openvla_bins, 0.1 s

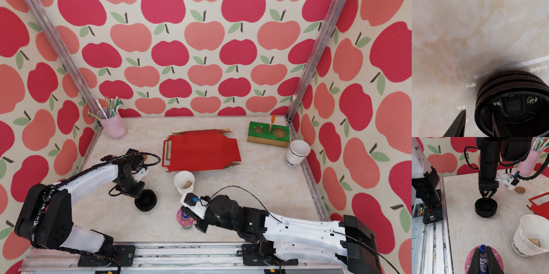R -73 251 681, -86 1 50, 34 -73 59, 6. L -301 254 855, 2 65 76, 95 22 -22, 29. Camera 861, -2 -65 -76

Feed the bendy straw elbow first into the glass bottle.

128 132 133 128 128 128 0 128 128 128 128 128 128 80
